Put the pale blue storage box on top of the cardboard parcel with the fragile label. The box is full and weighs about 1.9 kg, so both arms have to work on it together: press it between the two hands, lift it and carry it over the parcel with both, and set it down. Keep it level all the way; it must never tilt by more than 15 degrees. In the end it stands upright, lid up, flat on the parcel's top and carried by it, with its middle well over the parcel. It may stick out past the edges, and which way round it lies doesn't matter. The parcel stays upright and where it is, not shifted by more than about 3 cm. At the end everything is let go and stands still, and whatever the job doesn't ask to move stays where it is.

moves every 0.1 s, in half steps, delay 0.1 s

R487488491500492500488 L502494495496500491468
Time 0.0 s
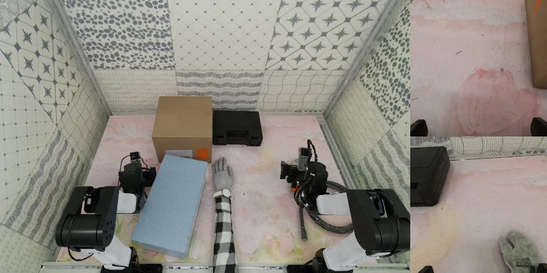C551 R590700380500543590600503499092 L428706372479556580597501524093

R474478481503486501488 L502488490492500482468
R447462461503472503492 L504476480487500467479
R421450444506458504500 L503460479484498452500
R404454432505450502500 L509460472480500443500
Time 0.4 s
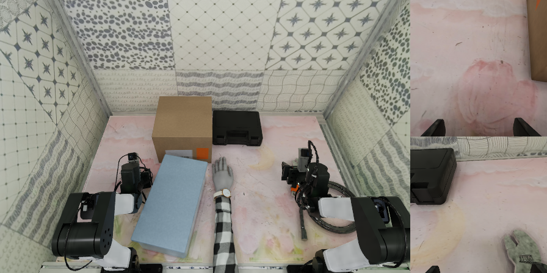C551 R586696376494542591600503505081 L427705370484561577597494525062

R398466424503446503500 L515472460476500438500
R398484417499446503500 L520490449470504435500
R398492413498444501500 L524496443467504434500
R398496413498444501500 L526490442468504431500
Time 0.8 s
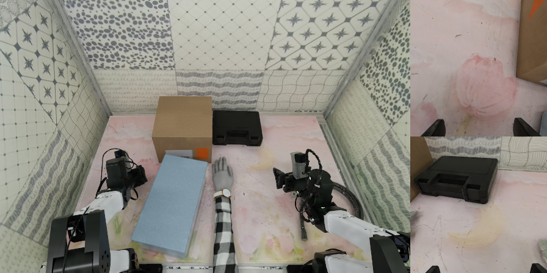C551 R574689367474537589596504526081 L426701367497568573592474528061

R398498413500446500500 L529484444472506431500
R398502413501446502500 L529480444474506430500
R398506413501446502500 L531480444475506432500
R401506416501448502500 L534480445477506431500
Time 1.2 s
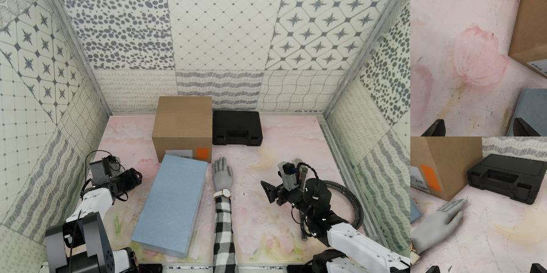C551 R556687353448534578584505554081 L425702358522576561578449536061

R400504418503448501500 L536482444476506430500
R399502421505450502500 L536486444474506430500
R399504426506450504500 L537486443474508430500
R398504433509452505500 L541484446477508431500
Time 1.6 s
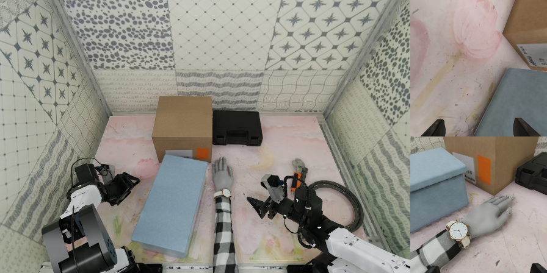C551 R539688340428535561566505575081 L427703350544573552558432545061

R397500440510452507500 L541484446479508430500
R392494449513452509500 L544484448481506430500
R388486457516452515500 L546482452481504431500
R390474476519456518500 L546482461484504437500
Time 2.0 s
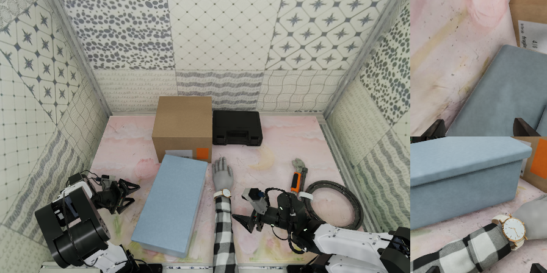C551 R524696328417539539545507589081 L430706343566562543536424554061

R395460492521460521500 L544478471486502442500
R414452500522468523500 L535476481491500453500
R430458502520472519500 L528476489493498461500
R455466499516480515500 L518474496496496473500
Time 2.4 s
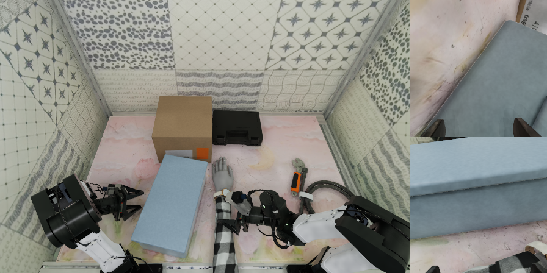C551 R511697327410534525529506595081 L436708338579548537519422560061

R471470496512486512500 L511474499497496479500
R482472495509490509500 L507474501500496485500
R485476496508492507500 L506476499498496486500
R487480495505492506500 L506478499496496486500
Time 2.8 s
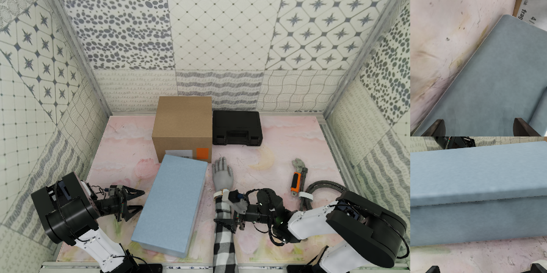C551 R508696327408531522525504597081 L438708338582545537516422560061

R486480498505494506500 L506480499496496486500
R488482497505494506500 L504482500497498488500
R493488499504496505500 L504488498496498491500
R497496499 L503494497497498495500
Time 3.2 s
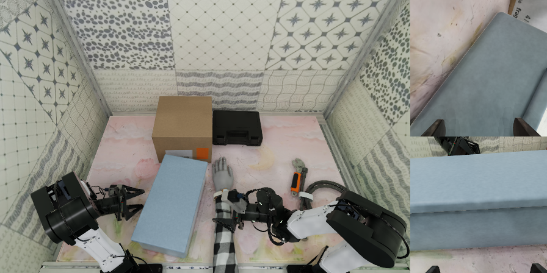C551 R506693326406528521522502598081 L438706338583541537512421560061

L503496497
hold
hold
hold
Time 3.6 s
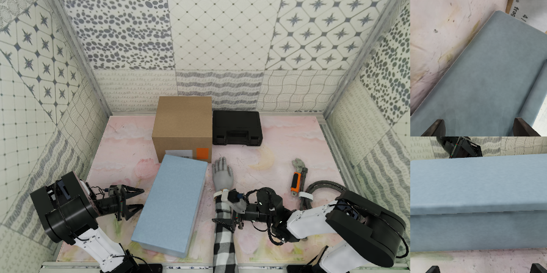C551 R506693326406527520521502598081 L438705338584540538510422561061

hold
R482508508500504500500 L511504495499504498500
R460514514 L519508493500508496500
R440516519 L530510493499512494500
R432508520500506500500 L538512491498514492500
R441498521500508500500 L540510490497512493500
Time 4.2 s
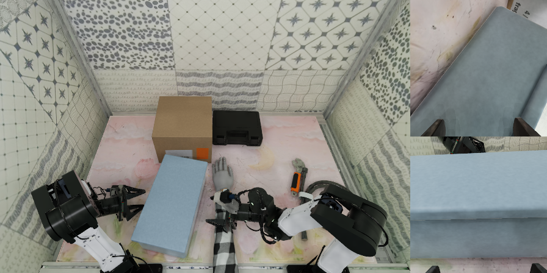C551 R499696327406528518519501598081 L440706337585539535510421561061

R456496518498508501500 L534508493497510493500
R470502516497508499500 L529506495497506495500
R475512514495506498500 L527506496
R478506510495506498500 L523502494
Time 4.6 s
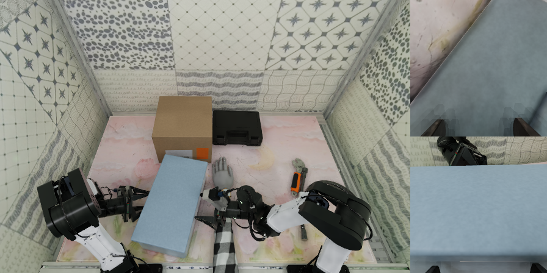C551 R491694329405526519519500598081 L446707336588536530511422561061

R480496509496504500500 L520496495499500498500
R477470508501502506500 L520486495
R474442510506502513500 L520478495497502493500
R472398511514500526500 L520468495497502488500
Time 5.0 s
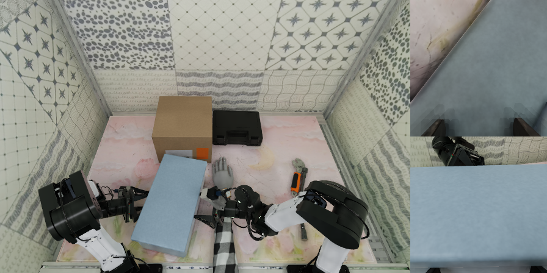C551 R490694329406526520520500598080 L446707336587537532511421561061

R472354511525500539500 L519458498498502486500
R474330510529498548500 L517452499500500485500
R476308511534498555500 L516450501501498482500
R478300510538498557500 L514456502499498483500
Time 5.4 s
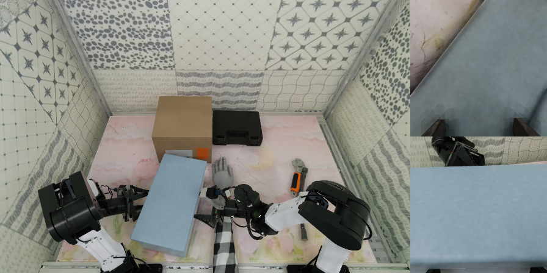C551 R490694330406527520520500598080 L446705337587537532511421560061

R479294507541498560500 L513462500497498484500
R477292508542498562500 L519458498495498480500
R475290507542496562500 L524452495494498477500
R470288507542496562500 L533442489489498472500
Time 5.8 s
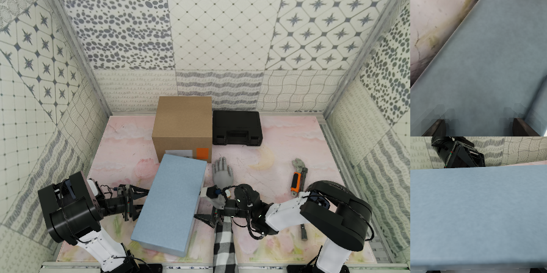C551 R490693330406527520521501598080 L446704337588536532511420559060

R468286506541496560500 L539434484485498467500
R466260503546496567500 L547422478480500463500
R463234502550494574500 L554412473475500461500
R463222502551494576500 L551404476478500462500
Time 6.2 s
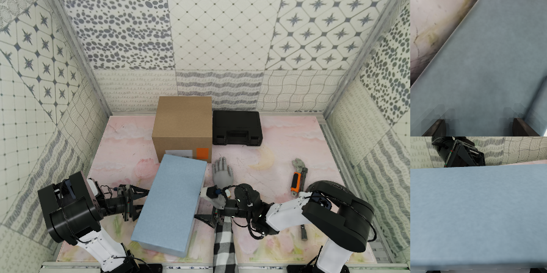C551 R490692329406528519520501598080 L446704336588536531511421560060

R466216503551494578500 L548400480480498463500
R465224501551494576500 L549410477478498462500
R465234501551494576500 L549422477478498462500
R465244501550494574500 L549430477478498462500
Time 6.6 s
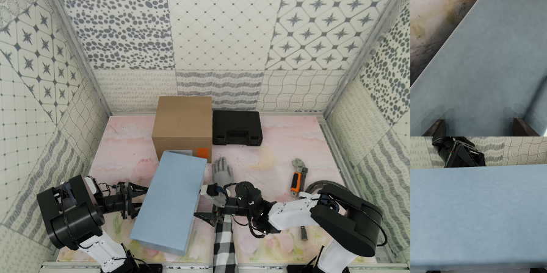C551 R490688329406527519520501598080 L446699336588536531511420559060

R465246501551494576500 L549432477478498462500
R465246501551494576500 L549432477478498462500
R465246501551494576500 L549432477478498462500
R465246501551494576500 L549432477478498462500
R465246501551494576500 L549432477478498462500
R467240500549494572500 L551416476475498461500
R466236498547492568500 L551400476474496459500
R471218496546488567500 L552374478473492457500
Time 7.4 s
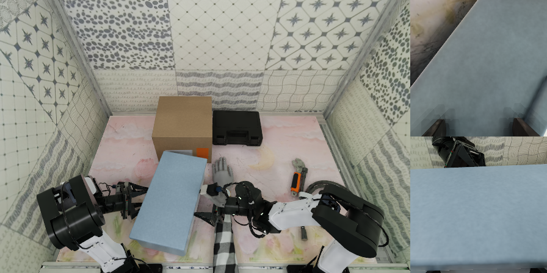C551 R490688329406527519520501598080 L446699336588536531511420559060

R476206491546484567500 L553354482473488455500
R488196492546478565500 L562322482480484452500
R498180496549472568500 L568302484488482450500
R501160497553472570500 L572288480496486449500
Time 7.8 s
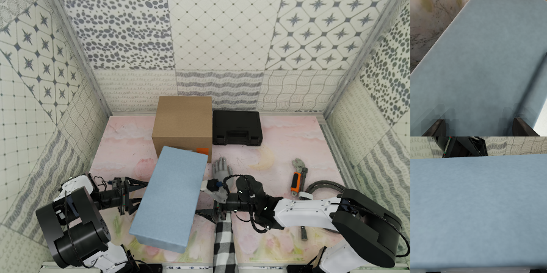C551 R491681329406530516518505598080 L447685337586536536509419558061

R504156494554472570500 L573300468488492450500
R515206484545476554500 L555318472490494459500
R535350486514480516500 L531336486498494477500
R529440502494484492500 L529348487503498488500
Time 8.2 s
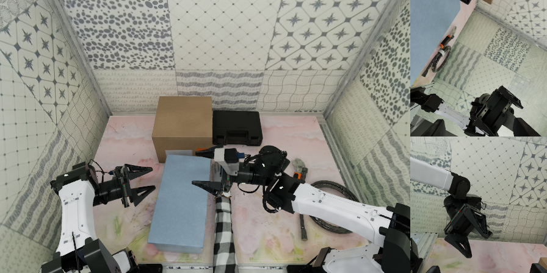C551 R491628329401491506507481598080 L458656333589519541493417555061

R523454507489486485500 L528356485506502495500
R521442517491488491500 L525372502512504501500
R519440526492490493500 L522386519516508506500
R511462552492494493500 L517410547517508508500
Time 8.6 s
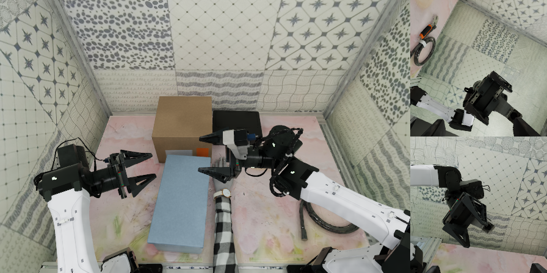C551 R495615330400491499501478598080 L462634331590516541492414551061

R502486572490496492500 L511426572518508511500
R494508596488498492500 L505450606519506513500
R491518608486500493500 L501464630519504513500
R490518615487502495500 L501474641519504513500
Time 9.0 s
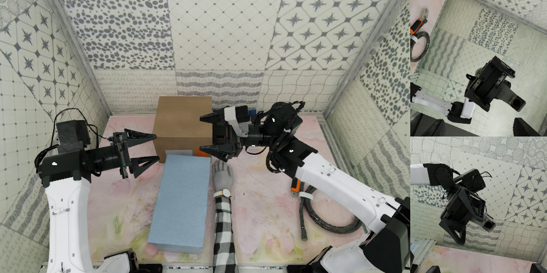C551 R494609343400492497499477597080 L466624340593515534497412548061

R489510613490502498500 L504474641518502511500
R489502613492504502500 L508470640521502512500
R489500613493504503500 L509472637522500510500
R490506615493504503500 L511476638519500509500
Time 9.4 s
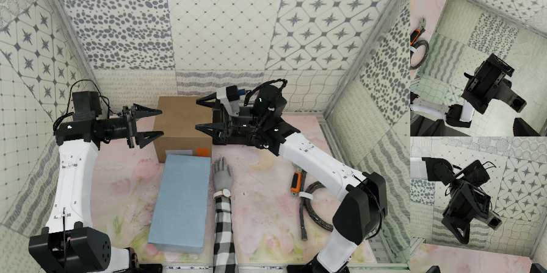C551 R491612362400492499500480598080 L466623361594517529501412548061

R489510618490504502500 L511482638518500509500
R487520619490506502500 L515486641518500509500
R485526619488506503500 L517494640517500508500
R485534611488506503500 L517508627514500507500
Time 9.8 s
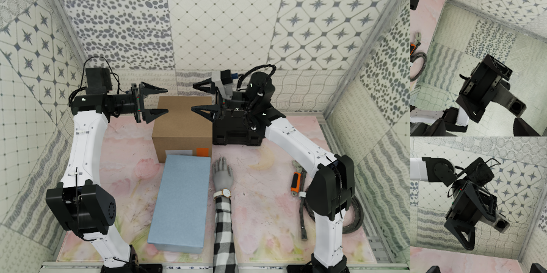C551 R488613381401489500502479598080 L468622383595518527505410544061

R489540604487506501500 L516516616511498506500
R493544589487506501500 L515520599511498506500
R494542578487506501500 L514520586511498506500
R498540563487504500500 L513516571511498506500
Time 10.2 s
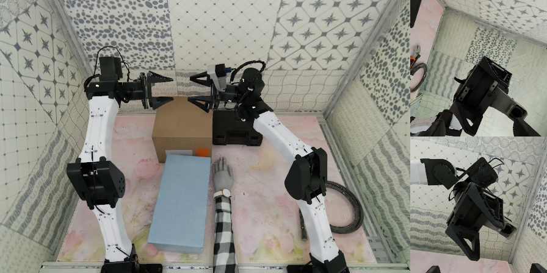C551 R485617394401486501504478598080 L470625398595518526506410542061

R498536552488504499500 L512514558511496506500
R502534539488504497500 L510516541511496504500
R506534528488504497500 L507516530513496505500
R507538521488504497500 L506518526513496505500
